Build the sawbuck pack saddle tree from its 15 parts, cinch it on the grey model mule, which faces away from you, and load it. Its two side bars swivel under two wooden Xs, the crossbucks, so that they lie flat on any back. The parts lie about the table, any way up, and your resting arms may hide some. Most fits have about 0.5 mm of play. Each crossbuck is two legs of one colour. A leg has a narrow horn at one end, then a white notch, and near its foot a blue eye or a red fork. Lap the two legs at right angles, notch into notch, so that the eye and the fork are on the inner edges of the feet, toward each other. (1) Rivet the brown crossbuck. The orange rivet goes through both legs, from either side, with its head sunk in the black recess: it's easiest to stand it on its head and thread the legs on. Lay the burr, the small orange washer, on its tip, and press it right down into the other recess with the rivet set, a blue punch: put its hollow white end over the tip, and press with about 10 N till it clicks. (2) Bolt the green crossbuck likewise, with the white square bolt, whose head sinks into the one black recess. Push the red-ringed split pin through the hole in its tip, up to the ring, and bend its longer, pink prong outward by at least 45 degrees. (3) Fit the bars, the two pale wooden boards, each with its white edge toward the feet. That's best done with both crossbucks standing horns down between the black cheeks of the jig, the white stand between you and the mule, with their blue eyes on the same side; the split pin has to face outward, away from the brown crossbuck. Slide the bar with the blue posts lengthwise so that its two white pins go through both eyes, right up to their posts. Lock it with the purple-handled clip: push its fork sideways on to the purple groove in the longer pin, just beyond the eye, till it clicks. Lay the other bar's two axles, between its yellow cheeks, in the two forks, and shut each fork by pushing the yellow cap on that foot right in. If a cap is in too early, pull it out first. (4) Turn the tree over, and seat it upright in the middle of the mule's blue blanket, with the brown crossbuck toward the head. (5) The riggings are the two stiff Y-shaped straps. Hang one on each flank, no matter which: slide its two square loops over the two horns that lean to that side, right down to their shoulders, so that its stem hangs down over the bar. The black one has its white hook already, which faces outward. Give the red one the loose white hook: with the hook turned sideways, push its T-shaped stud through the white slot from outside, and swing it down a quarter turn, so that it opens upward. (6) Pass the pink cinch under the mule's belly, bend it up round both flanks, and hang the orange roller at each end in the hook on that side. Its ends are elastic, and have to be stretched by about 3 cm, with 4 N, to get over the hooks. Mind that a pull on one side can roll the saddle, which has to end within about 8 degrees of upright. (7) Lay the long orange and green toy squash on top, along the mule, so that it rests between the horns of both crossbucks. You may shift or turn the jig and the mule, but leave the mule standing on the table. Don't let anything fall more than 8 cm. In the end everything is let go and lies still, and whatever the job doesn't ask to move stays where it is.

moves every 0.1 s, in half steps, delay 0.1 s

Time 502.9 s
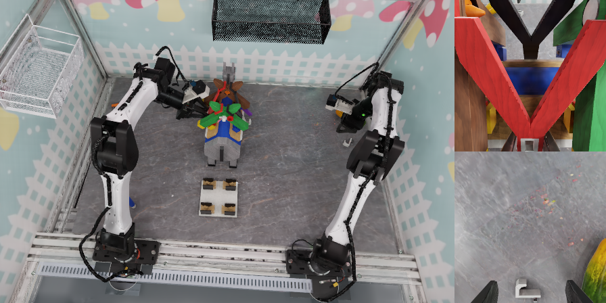C560 R616716400479596516546495588059 L490688395585552492489502401021

R571542453483504487500
R542534467489502493500
R522522476494502498500
R515512483
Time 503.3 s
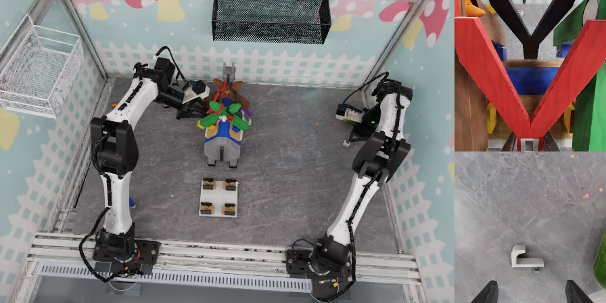C560 R626722395487599508549499587059 L490688395585552492490502401021

R515500487
R513498487
R513498485
R511498483
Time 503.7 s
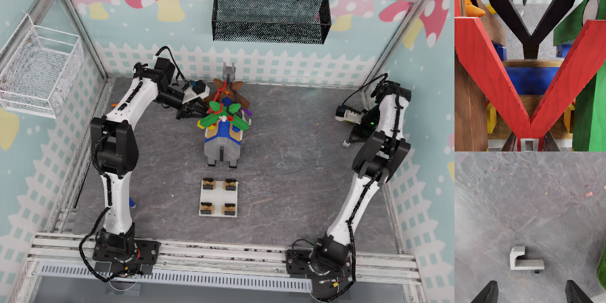C560 R626723395487599508549499587059 L490688395585551492490502401021

R507496487
R507492491
R508486495
R506486498
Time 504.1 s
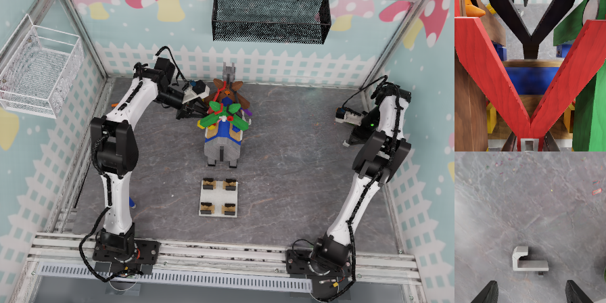C560 R627725394487599507549500587059 L490688395585551492490502401021

R500486500
R498486500
R498486500
R498488500
